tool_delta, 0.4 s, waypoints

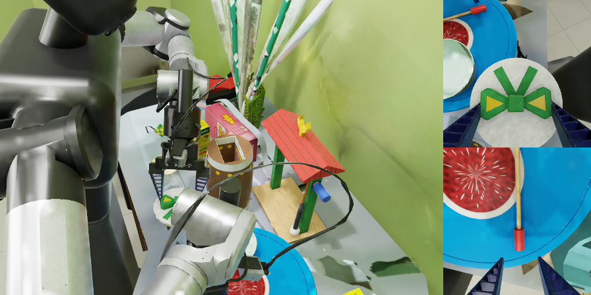R -34 730 320, -2 100 -1, 24 0 -97, 45. L -107 677 564, -7 79 -61, -100 -3 7, 84. Camera 851, 0 67 75, 100 0 0

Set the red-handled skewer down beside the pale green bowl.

R500500500500500500501 L458508532501498501486
